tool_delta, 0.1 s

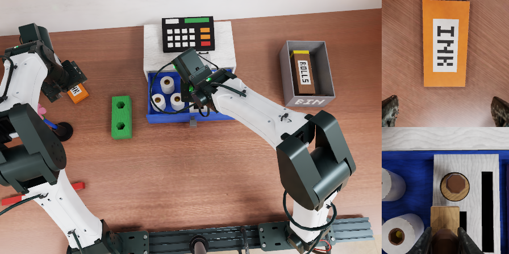R 15 684 359, -9 87 49, 100 6 7, 21. L -379 705 375, -12 97 21, 78 -4 62, 74. Camera 786, 0 95 32, 100 0 0

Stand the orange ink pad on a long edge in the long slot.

R490508506495499500479 L497499505501498501501
